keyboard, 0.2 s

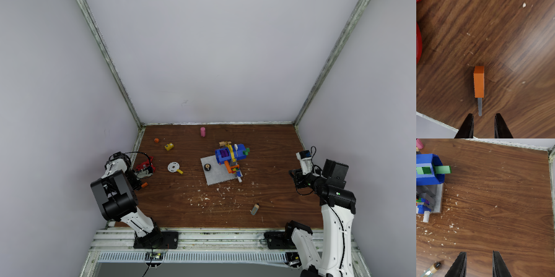R 373 671 358, -13 67 73, 99 1 17, 29. L -402 864 382, 2 100 1, 62 0 -79, 24. Camera 910, -1 77 64, 100 2 0

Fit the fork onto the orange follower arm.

R> x1 L> f7 w1 x1
